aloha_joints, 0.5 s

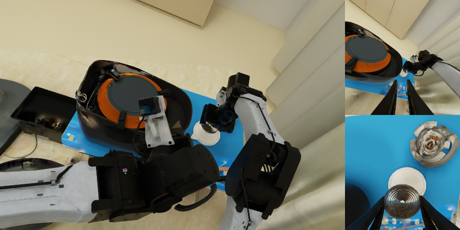R joints -1 131 112 -56 -2 1, 508 -234 68, 27 4 -96, -4 -100 -5, 67. L joints -65 85 71 -20 -55 -65, 291 -67 293, 94 -10 -32, 11 -82 56, 22. Camera 2 1 700, 61 -11 -78, 16 -95 26
[-1.136, 1.478, 1.239, -0.341, -0.952, -1.132, 0.23, -0.026, 2.279, 1.953, -0.975, -0.037, 0.021, 0.71]

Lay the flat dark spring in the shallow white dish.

[-1.137, 1.478, 1.239, -0.341, -0.952, -1.132, 0.24, -0.028, 2.311, 1.947, -0.941, 0.005, 0.011, 0.67]
